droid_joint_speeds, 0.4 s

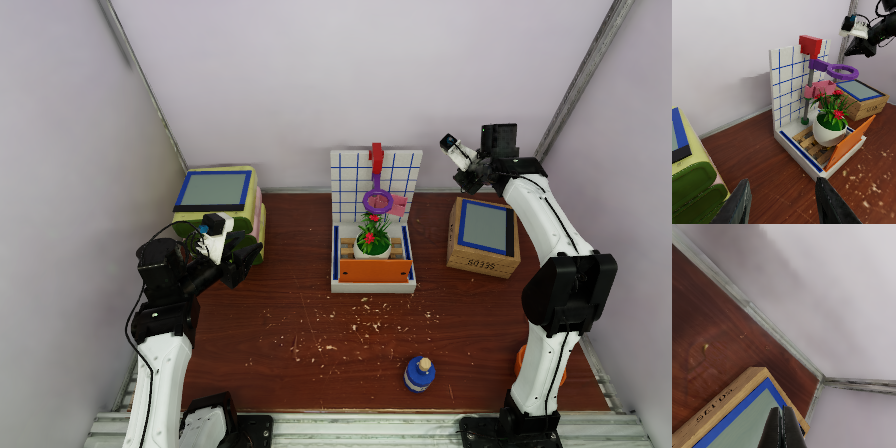R joints 4 116 116 -39 4 -45, 566 -271 264, 74 1 -68, 49 -69 53, 0. L joints 14 50 43 -9 48 12, 304 248 307, 79 -58 -21, -59 -81 0, 46. Camera -117 54 883, 63 2 -78, 1 -100 -1

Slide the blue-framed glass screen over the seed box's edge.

[-0.22, 0.34, 0.37, -0.23, -0.12, -0.56, 1.00, 0.00, 0.00, 0.00, 0.00, 0.00, 0.00, 0.48]
